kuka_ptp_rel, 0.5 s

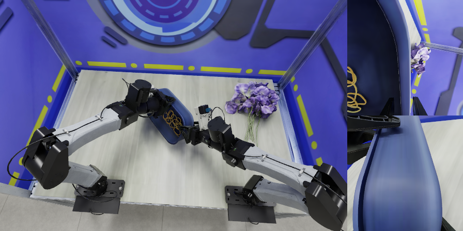R joints 48 64 27 12 -2 29, 233 -41 157, 58 69 -43, 53 -72 -44, 68. L joints -35 82 53 -2 16 -84, 324 27 197, 52 -70 -50, 34 -36 87, 23. Camera -130 -8 873, 50 3 -87, 5 -100 0

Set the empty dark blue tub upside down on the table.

R: PTP_REL {A1 0.04, A2 0.02, A3 -0.26, A4 0.22, A5 0.04, A6 0.02}
R: GRIP(50.0)
L: GRIP(23.8)
